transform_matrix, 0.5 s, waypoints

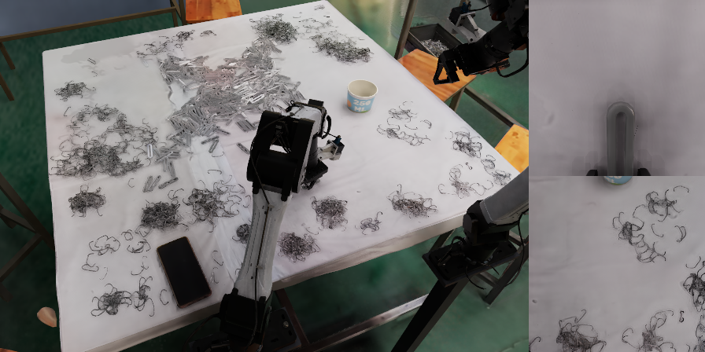R 277 -325 323, 50 -1 -86, 0 -100 1, 95. L 340 -15 16, 3 -10 -99, -98 -21 -1, 24. Camera -293 356 847, 62 -25 -74, -36 -93 0
right matrix: 0.863 -0.001 0.505 0.277 0.002 -1.000 -0.005 -0.325 0.505 0.005 -0.863 0.323; gripper: 0.095
left matrix: 0.207 -0.978 0.027 0.340 -0.973 -0.208 -0.103 -0.015 0.107 -0.005 -0.994 0.016; gripper: 0.024

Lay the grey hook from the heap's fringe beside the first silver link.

right matrix: 0.863 -0.001 0.505 0.276 0.002 -1.000 -0.005 -0.325 0.505 0.005 -0.863 0.323
left matrix: 0.353 -0.932 0.082 0.345 -0.924 -0.361 -0.130 0.004 0.151 -0.030 -0.988 0.081
